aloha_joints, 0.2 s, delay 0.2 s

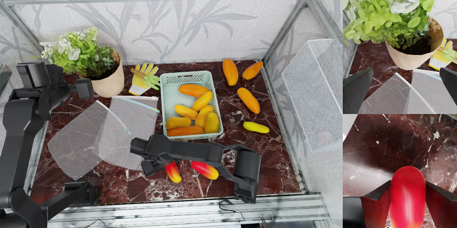R joints 69 109 74 -61 4 47, 121 -12 38, 3 -12 -99, 38 -92 12, 35. L joints 1 70 74 -44 0 -1, 353 312 285, 76 2 -65, 3 -100 1, 86. Camera -40 -22 834, 43 -1 -90, -4 -100 0
[0.014, 1.225, 1.298, -0.776, -0.008, -0.019, 1.00, 1.211, 1.897, 1.298, -1.071, 0.067, 0.819, 0.41]

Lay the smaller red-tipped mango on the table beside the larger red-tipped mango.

[0.014, 1.225, 1.298, -0.776, -0.008, -0.019, 1.00, 1.212, 1.909, 1.272, -1.040, 0.067, 0.819, 0.68]
